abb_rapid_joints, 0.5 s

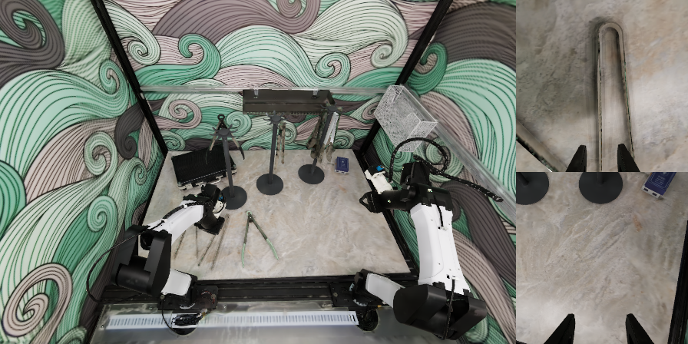R joints -18 64 69 -67 -18 -29, 257 -332 241, 54 16 -83, 27 -96 0, 44. L joints -14 81 46 -47 2 7, 238 236 55, 13 -6 -99, -37 -93 1, 26. Camera -147 74 865, 65 -2 -76, -2 -100 1
T_ROB_R: MoveAbsJ [-18.1,63.9,69.3,-66.8,-18.4,-29.0], vmax, fine, tool0;
T_ROB_R: g_MoveTo 43.5;
T_ROB_L: MoveAbsJ [-14.4,81.5,46.0,-47.0,1.6,6.7], vmax, fine, tool0;
T_ROB_L: g_MoveTo 26.3;

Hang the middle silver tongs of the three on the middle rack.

T_ROB_R: g_MoveTo 44.5;
T_ROB_L: MoveAbsJ [-14.0,82.6,43.4,-42.3,1.8,7.6], vmax, fine, tool0;
T_ROB_L: g_MoveTo 25.8;
